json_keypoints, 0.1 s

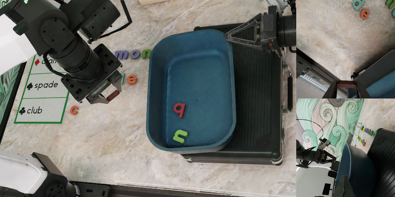R 320 -48 132, -1 100 -4, 24 -3 -97, 0. L 188 173 159, 0 1 -100, 74 -67 -1, 28. Camera -121 -205 779, 40 40 -83, 17 -92 -36
{"right": {"points": [321.9, -168.2, 136.6, 318.0, -47.9, 141.8, 322.7, -48.6, 122.4]}, "left": {"points": [187.7, 171.6, 279.3, 205.7, 157.1, 159.1, 169.9, 189.3, 159.5]}}

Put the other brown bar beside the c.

{"right": {"points": [322.0, -168.4, 136.5, 318.1, -48.2, 141.8, 322.8, -48.8, 122.4]}, "left": {"points": [194.0, 206.2, 269.8, 216.7, 192.5, 150.7, 180.3, 217.5, 149.1]}}
